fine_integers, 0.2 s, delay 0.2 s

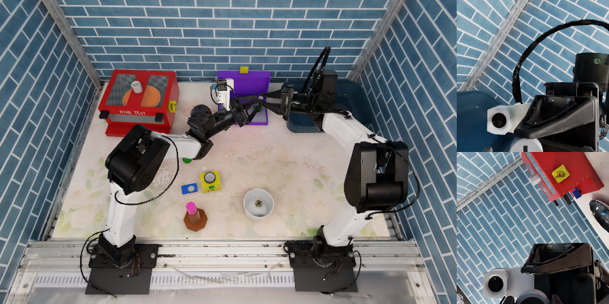R 428 -129 244, 31 93 -19, -56 2 -83, 23. L 419 -105 249, 42 -87 26, -80 -21 56, 58. Camera -118 -8 833, 51 -1 -86, -1 -100 1
42776,-12930,24444,-15956,7592,1845,2272,41879,-10491,24853,13561,-3508,11807,5762

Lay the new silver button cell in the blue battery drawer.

42773,-12929,24446,-15955,7574,1864,0,42406,-10761,24730,13638,-3503,12032,5850
